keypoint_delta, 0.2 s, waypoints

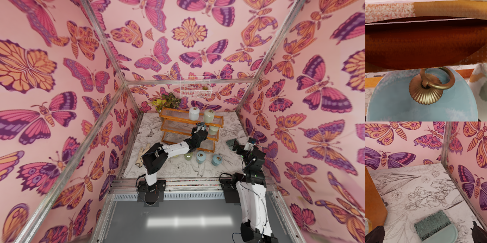R 419 666 344, 19 26 95, 98 0 -20, 94. L 140 693 483, 31 32 90, 94 5 -34, 75. Camera 893, -1 77 63, 100 1 0

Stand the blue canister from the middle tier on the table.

R500500500 L501487500487484510516491497
